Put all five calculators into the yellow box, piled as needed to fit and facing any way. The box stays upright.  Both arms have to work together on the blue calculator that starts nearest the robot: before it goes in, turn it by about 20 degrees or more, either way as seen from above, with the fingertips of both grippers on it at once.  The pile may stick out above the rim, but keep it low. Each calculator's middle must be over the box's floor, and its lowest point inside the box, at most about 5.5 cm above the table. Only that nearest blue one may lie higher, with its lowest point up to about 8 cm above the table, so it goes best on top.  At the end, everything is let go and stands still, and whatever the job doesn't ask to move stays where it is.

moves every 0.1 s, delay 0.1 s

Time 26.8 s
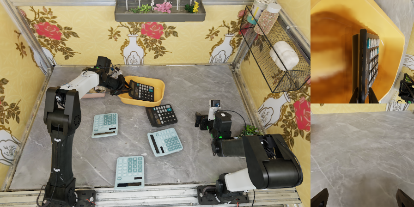C555 R564691368493547588600505506093 L470690401570568521567427511024

L498493499
L493484498
L488475498
L489465489502500502500
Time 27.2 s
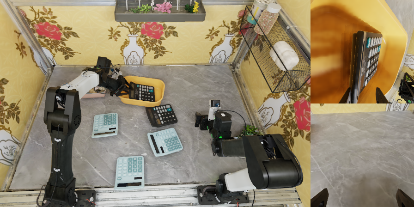C555 R564691368493547588600505506093 L470690400570569519568428513033

L490457480503500503500
L495457467503498506500
L499461459502497509500
L501472459501496511500
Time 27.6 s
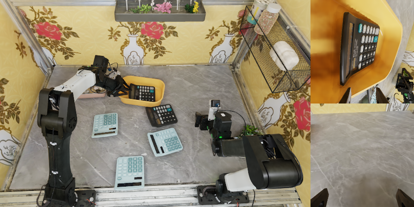C555 R564691368493547588600505506093 L468683393569570518569429515033

L506482460501495512500
L505489460501493512500
L503490463502491511500
L503487466505490510500
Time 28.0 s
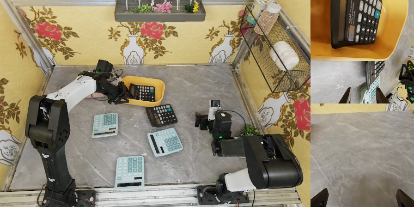C555 R564691368493547588600505506093 L472680377562577516575436518033

L505486469507489509500
L505487471508489508500
L506489471508488507500
L506490472509487506500
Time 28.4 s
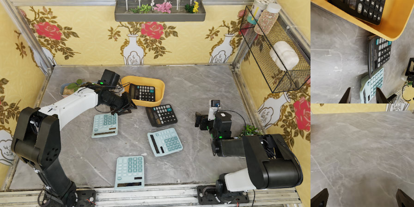C555 R564691368493547588600505506093 L477680363555581519578442521033

L505490473509487505500
L506490474510486503500
L507490475511485502500
L507492475511485501500
